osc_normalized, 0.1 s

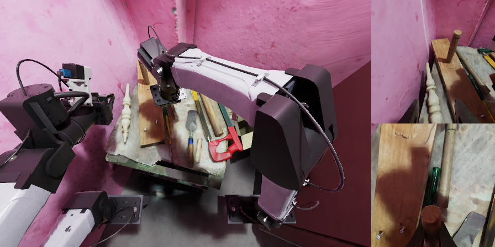R 351 63 93, 24 17 -96, 36 -93 -7, 19. L 301 231 192, 87 -8 -48, -9 -100 0, 44. Camera 54 0 561, 40 -1 -91, 0 -100 1

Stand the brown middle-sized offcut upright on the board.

[0.035, 0.045, 0.036, 0.065, -0.144, 0.015, 1.00, 0.000, 0.000, 0.000, 0.000, 0.000, 0.000, 0.02]
